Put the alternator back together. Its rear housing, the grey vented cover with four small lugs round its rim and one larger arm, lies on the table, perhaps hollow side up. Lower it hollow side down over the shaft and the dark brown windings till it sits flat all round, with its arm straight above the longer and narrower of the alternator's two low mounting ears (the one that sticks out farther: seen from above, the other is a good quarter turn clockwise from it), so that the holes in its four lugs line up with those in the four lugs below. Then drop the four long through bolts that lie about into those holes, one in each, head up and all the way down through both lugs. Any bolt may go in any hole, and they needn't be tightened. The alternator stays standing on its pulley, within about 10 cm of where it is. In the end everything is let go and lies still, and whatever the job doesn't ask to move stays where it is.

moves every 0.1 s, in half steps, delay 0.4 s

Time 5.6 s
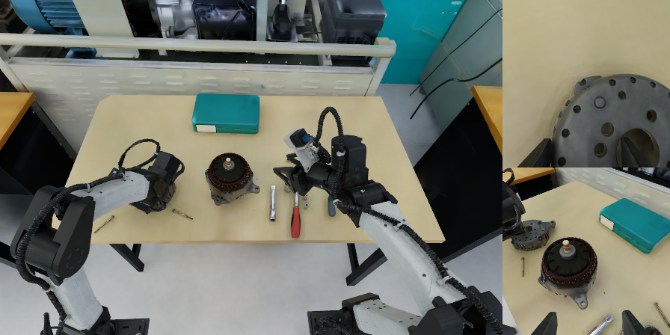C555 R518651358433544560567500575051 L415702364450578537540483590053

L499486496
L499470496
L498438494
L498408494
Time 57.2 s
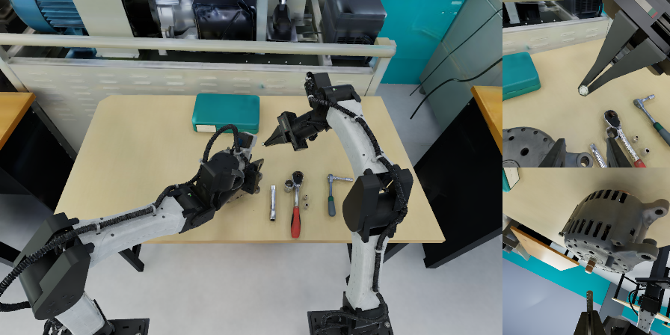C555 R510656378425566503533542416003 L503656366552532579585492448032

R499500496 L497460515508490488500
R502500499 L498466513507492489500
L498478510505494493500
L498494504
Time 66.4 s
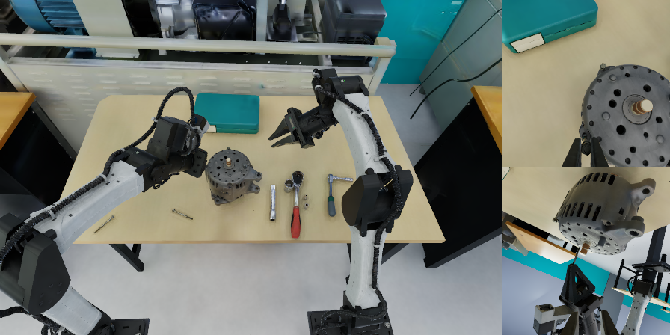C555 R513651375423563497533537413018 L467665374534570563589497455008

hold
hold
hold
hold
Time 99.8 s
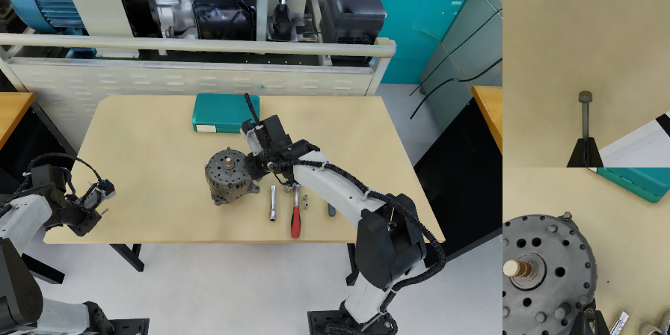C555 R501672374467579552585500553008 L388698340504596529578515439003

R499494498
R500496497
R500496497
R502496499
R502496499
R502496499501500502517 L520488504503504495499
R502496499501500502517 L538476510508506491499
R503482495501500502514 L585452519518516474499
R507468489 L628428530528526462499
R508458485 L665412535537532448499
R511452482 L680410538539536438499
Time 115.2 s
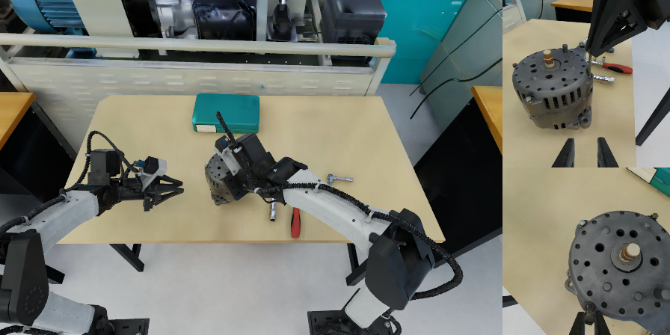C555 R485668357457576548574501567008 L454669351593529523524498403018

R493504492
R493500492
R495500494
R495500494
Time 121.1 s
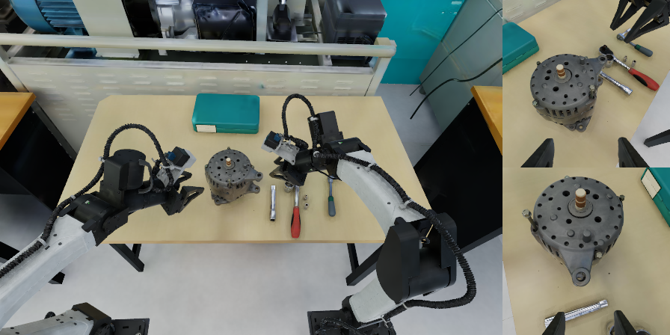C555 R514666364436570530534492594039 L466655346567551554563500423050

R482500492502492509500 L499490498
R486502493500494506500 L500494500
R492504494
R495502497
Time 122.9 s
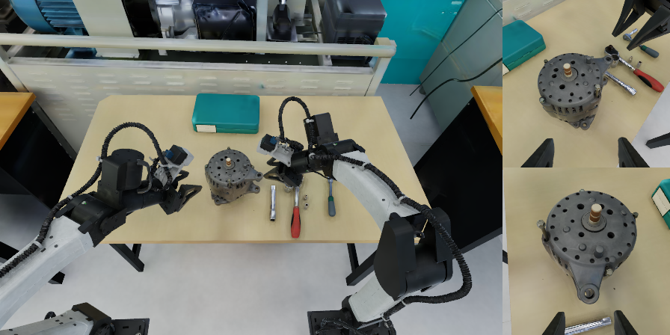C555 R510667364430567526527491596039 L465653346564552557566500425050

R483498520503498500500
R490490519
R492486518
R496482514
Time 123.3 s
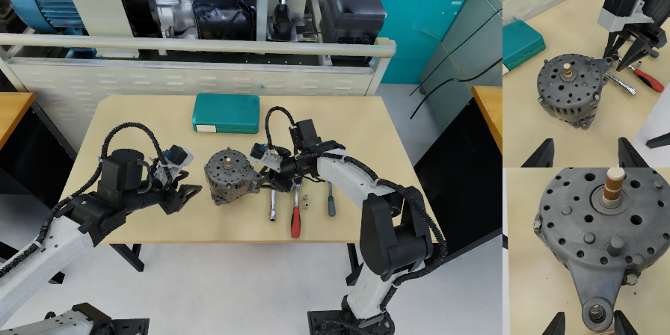C555 R505680364432571515522502597039 L465653346564552557566500425050

R496480514
R496480514
R496480514
R498484513
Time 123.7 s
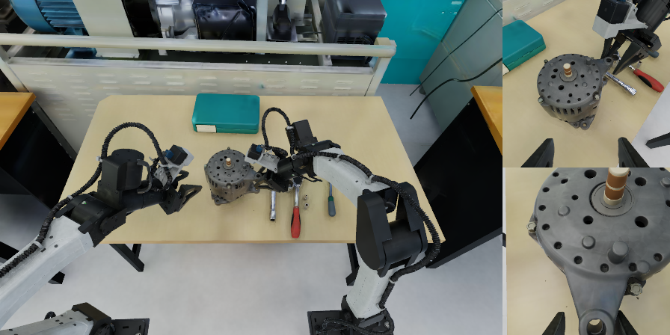C555 R504682364432572513521502598039 L465653346564552557566500425050

R500492506
hold
hold
hold
R502504499
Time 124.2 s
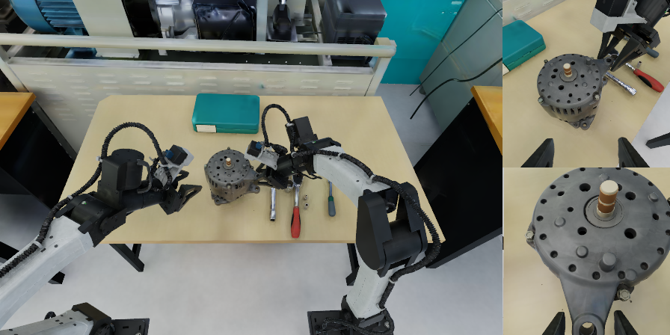C555 R503679366431571515521500598039 L465653346564552557566500425050

hold
R502504499
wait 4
R502502499499500498462
R503502500499500498462
R503502500499500498477
R503502500499500498477
R503502500499500498477
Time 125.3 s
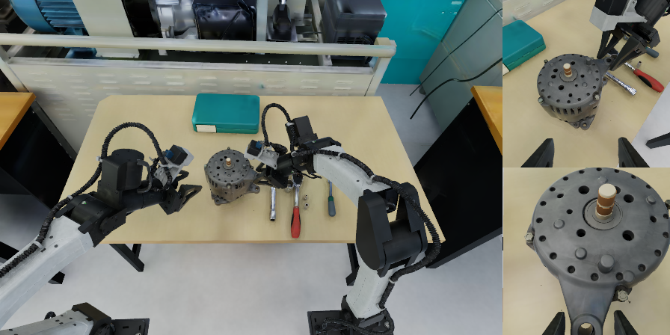C555 R503679366431571515521500598031 L465653346564552557566500425050

R503498500
R503496500
R502492499
R502490499
R502490499
R502490499
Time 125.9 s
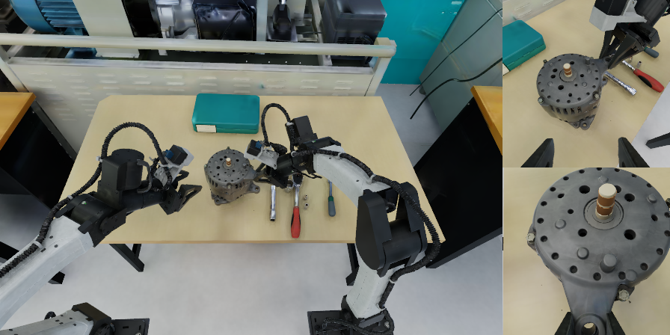C555 R503679366431571515521500598025 L465653346564552557566500425050

R502492499
R502492499
R502492499
R502492499
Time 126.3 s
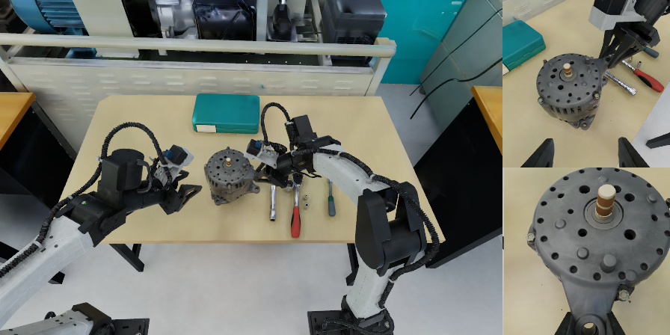C555 R503679366431571515521500598025 L465653346564552557566500425050

R502492499
R502492499
R502492499
R502494499
R502494499
R500494500
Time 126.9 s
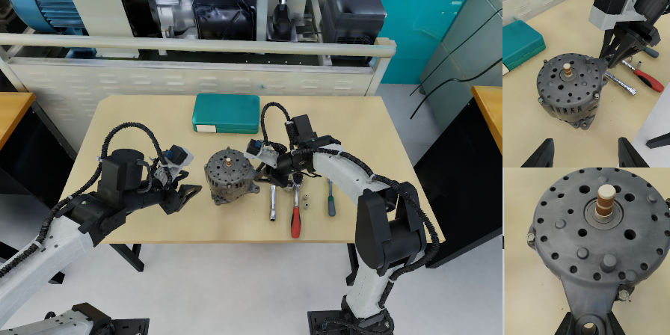C555 R503679366432572514521500598025 L465653346564552557566500425050

R500494500
R500494500
R500494500
R500494500
R500494500
R500494500
R499494498
R499496498501500502514
R499496498501500502514
R500496500501500502513
R500496500
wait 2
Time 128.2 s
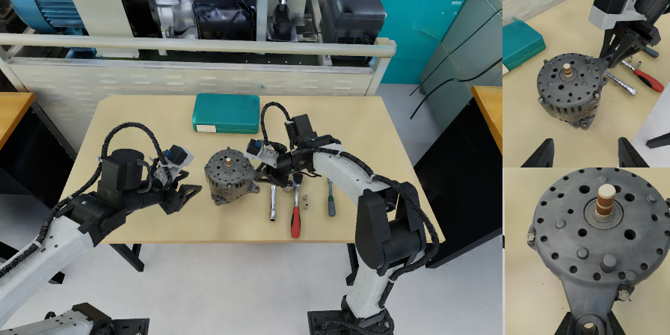C555 R503679366432572514521501598031 L465653346564552557566500425050

R506488498504502502500
R516478497507504502500
R528460492511506504500
R538452486512510505500
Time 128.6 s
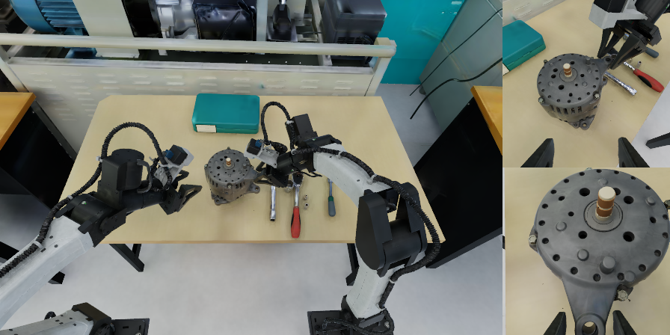C555 R503678366432572515521500598037 L465653346564552557566500425050

R538466489508510503500
R532482491504508502500
R517506496
R513524497493504498500
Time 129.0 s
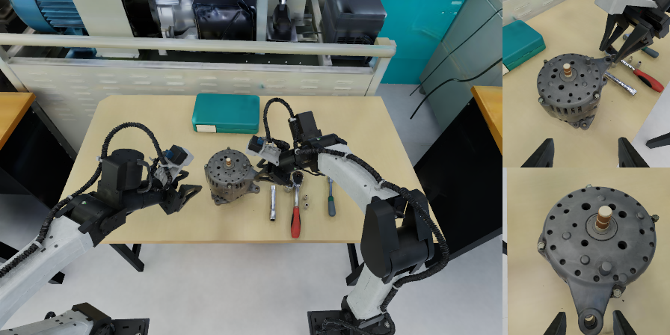C555 R505671365431569519522495597037 L465653346564552557566500425050

R510528497493502498500
R510528497493502498500
R509528498493502498500
R509526498493502498500
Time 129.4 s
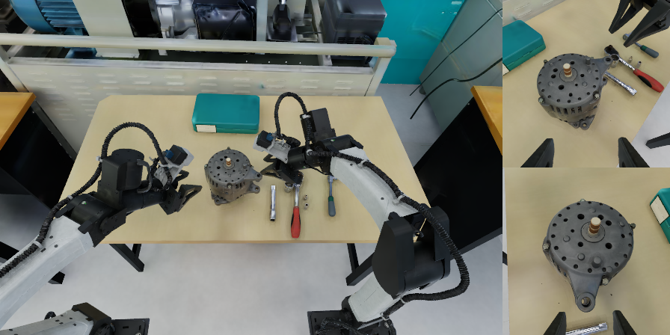C555 R508664365430566526525489596037 L465653346564552557566500425050

R507520499494502500500
R504516502
R501512502
R500508503
R497506503
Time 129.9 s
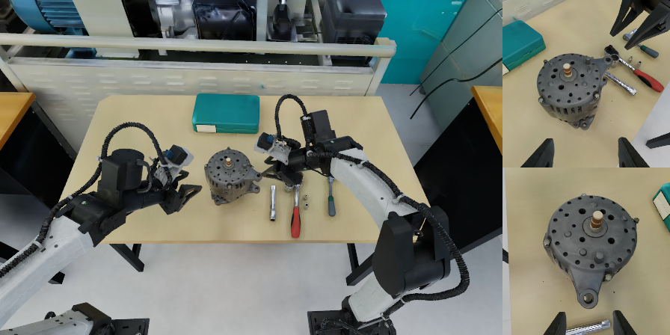C555 R509666364430567525525491596037 L465653346564552557566500425050

R498504504
R497504503
R498504504
R498504504
R498504501
R500500503
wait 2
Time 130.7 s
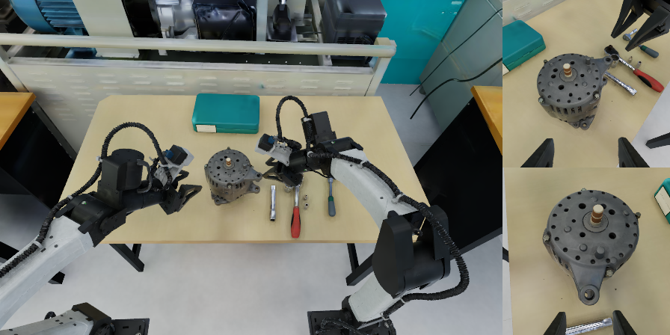C555 R509667364431568525526492596037 L465653346564552557566500425050

hold
hold
hold
hold
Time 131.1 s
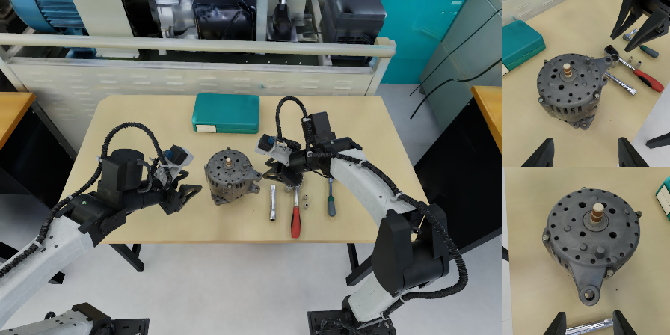C555 R509668364430568524526492596037 L465653346564552557566500425050

hold
hold
hold
hold
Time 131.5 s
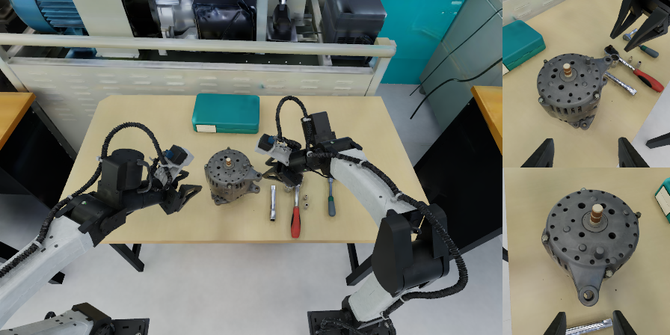C555 R509668364430567524526492596037 L465653346564552557566500425050

hold
hold
hold
hold
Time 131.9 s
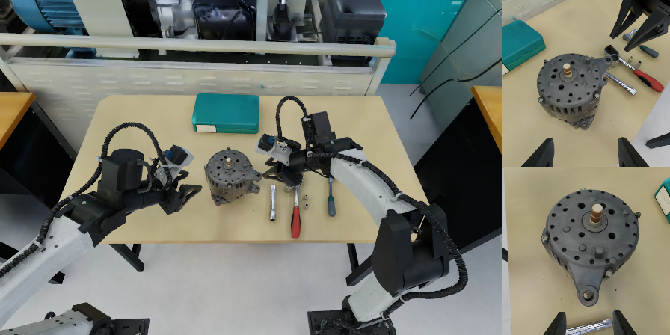C555 R509668364430567524526492596037 L465653346564552557566500425050

done
